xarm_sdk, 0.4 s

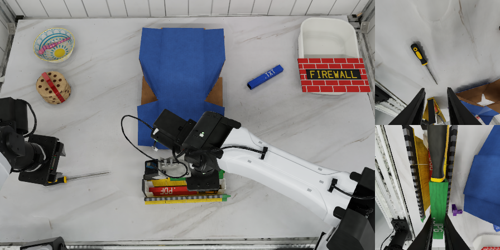R 188 -22 125, 3 2 -100, 100 4 3, 19. L 224 313 99, 18 -14 -97, 97 -16 20, 41. Camera -7 6 846, 40 0 -91, -1 -100 0
right.set_servo_cartesian([188.3, -22.4, 124.8, 178.1, -1.0, 92.1])
right.set_gripper_position(176)
left.set_servo_cartesian([223.9, 312.5, 98.6, 168.3, 6.2, 79.5])
left.set_gripper_position(375)

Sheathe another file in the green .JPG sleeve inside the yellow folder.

right.set_servo_cartesian([177.9, -27.7, 123.2, 180.1, 0.4, 91.8])
right.set_gripper_position(0)
left.set_servo_cartesian([205.0, 353.4, 84.4, 180.0, 0.3, 97.4])
left.set_gripper_position(386)
